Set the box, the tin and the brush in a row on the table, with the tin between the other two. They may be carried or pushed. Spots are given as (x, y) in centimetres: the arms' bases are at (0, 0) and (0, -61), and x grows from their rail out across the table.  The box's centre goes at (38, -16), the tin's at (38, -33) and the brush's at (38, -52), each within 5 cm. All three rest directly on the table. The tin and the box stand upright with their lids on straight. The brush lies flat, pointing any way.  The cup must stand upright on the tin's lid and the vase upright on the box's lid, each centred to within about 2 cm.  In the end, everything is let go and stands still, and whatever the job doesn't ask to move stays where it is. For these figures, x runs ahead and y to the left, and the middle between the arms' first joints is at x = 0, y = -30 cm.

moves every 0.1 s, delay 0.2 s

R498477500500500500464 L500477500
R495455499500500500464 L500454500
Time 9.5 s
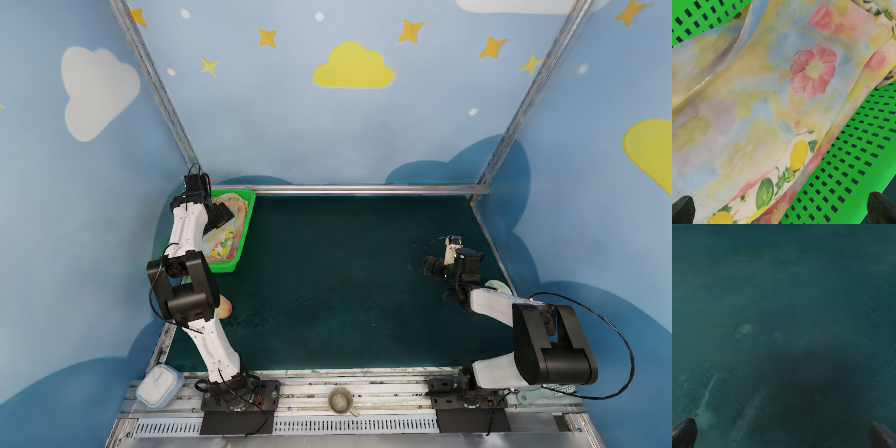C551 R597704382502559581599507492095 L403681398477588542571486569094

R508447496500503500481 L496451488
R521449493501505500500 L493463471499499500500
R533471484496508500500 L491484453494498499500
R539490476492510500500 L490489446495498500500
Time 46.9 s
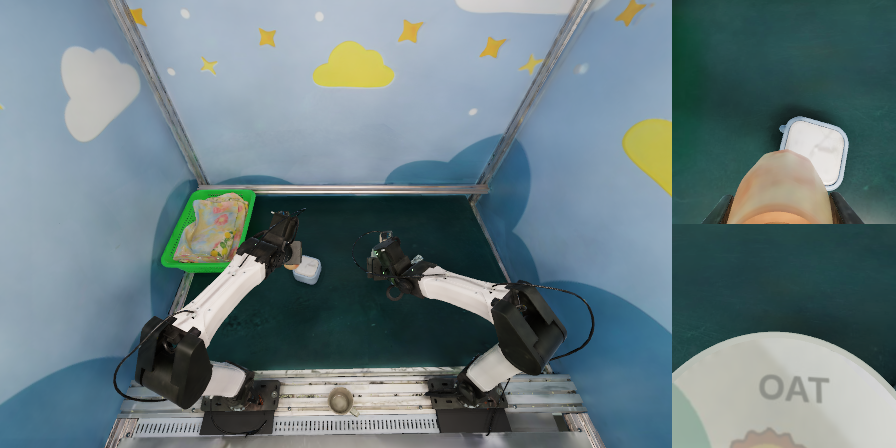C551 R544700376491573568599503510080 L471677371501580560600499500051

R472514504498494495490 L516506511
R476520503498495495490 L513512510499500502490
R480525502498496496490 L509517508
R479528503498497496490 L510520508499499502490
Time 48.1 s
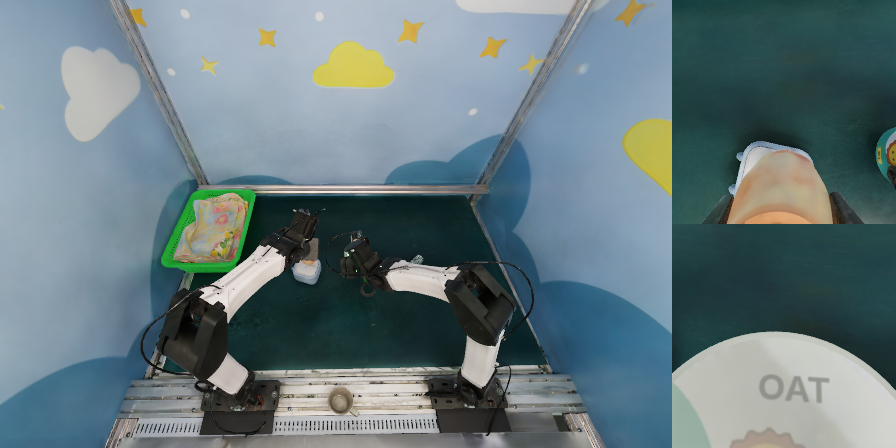C551 R523708382483572567598503521080 L483682378506579561600498493051

R506526493497500495490 L495523496497498504490
R507528492497500494490 L495523496497498504490
R509529491496500493490 L495522496497498504490
R509527490496500494490 L495521496497498504490
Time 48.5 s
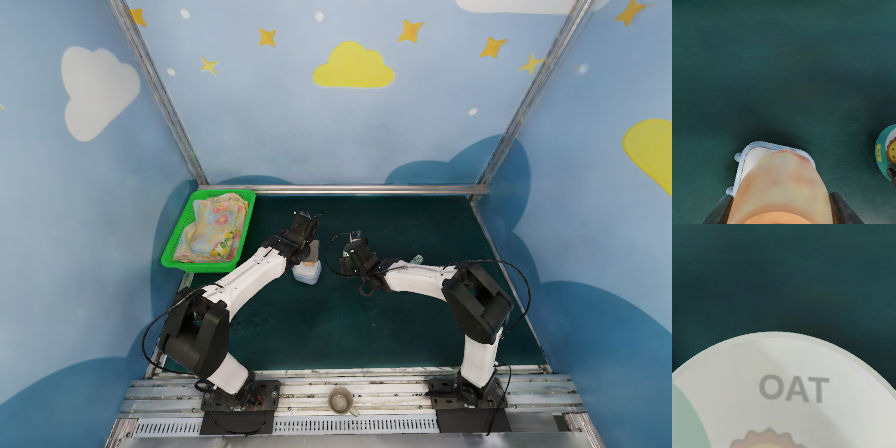C551 R522708383482571568598504521080 L484685378506579562600498493051

R509524491496500494490 L495518496497498504490
R509523491497500494490 L494518495497498504490
R508523491497500494490 L494518495497498504490
R509523490496500494490 L494518495496498504490
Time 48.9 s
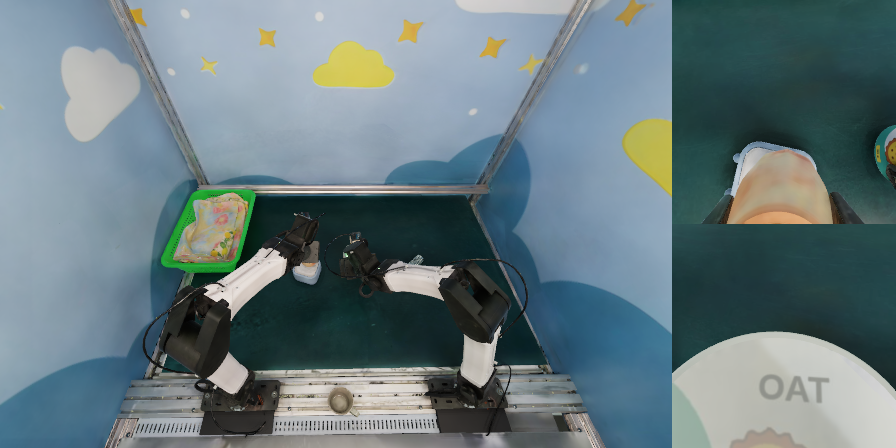C551 R522710383483571568598504521080 L484686379506578562600498493051

R509523490496500493490 L494517495496498504490
R509520491496500494490 L494516495496498504490
R506513494498500495490 L495515495497498504490
R505505497499500497490 L496510496498498503490
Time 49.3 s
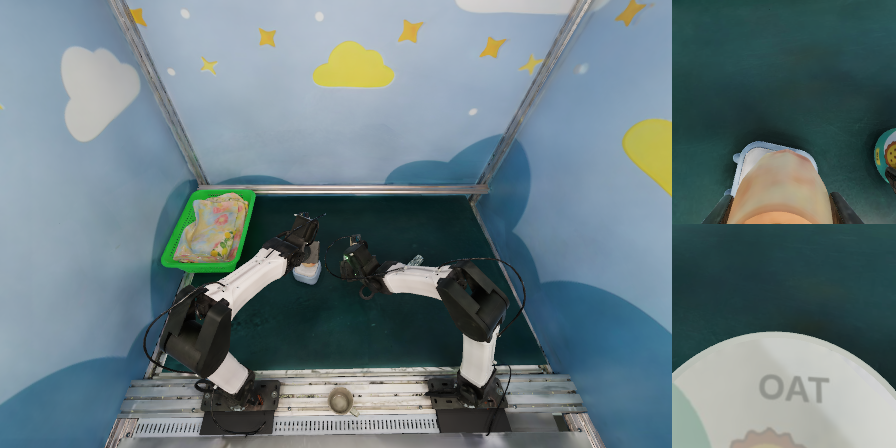C551 R523713382484573567598502521080 L483687378506579561600498493051

R503501500 L498505497
R503501500
R502501500
hold
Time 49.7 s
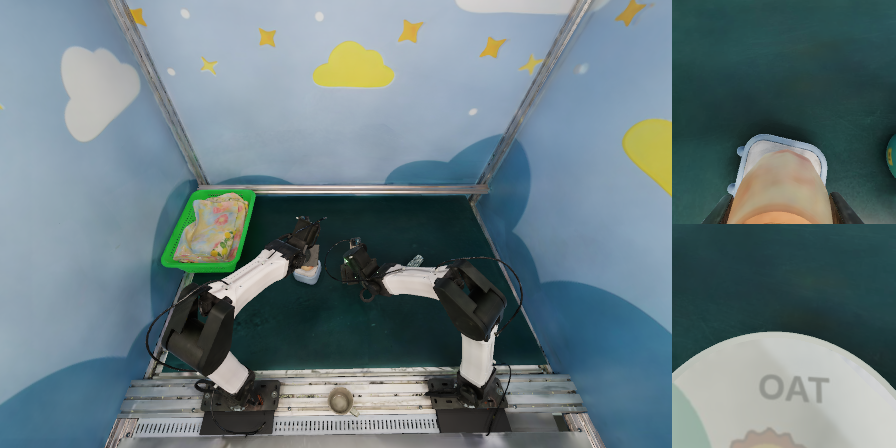C551 R524715381485574566598500521080 L483690378503580560600501495051

hold
hold
hold
R502500500500500499515 L499501499499500500526
R501500500500500499515 L499501499499500500526
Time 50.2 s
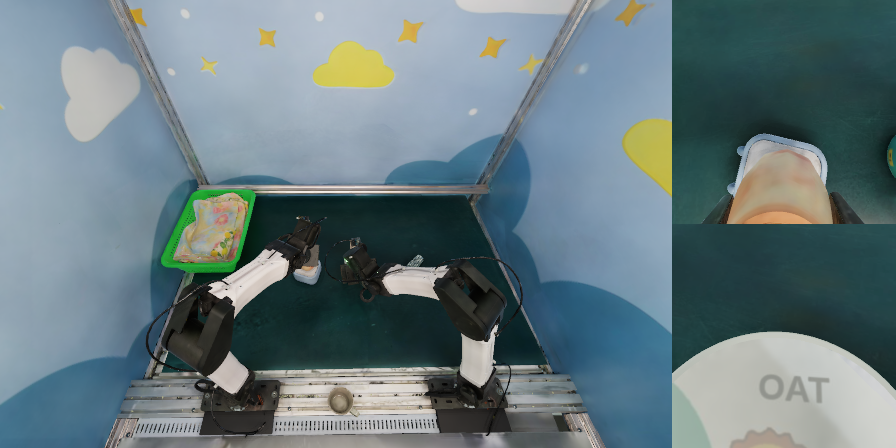C551 R524715381486574566598500522080 L482690377502580560600501495051

R501500500500500500514 L499501499499500500523
hold
hold
R499501498
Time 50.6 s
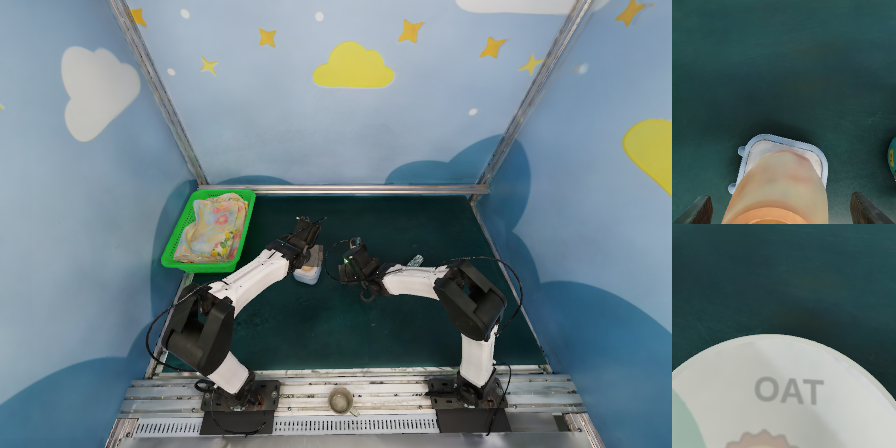C551 R525715381487574566598499521093 L482690378502580560600501495075

R499501498
R500497496 L500489490499501500519
R501494493 L499477480499501500519
R501491490 L498465473500500500511
R501490491 L499464478
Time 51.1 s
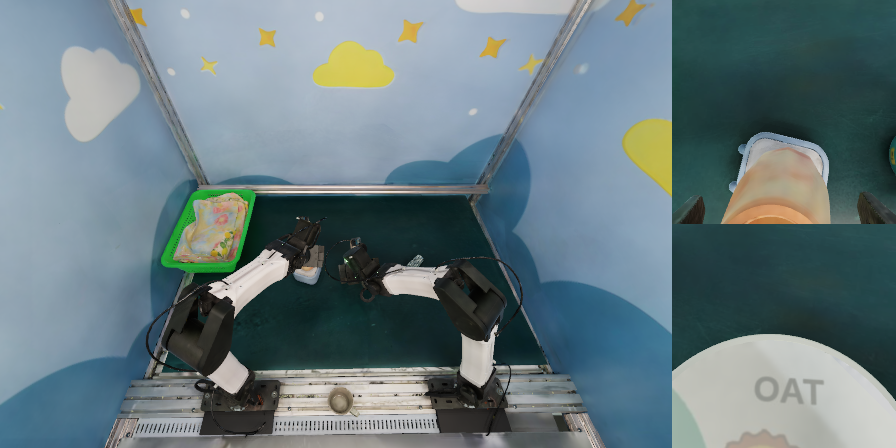C551 R525715381487574566598499521093 L482690376501581559600502495089

R500481487 L500464475502502499500
R500476483 L500469471501503499500
R502474480 L501470466500505500500
R504471478 L504476460499510500500
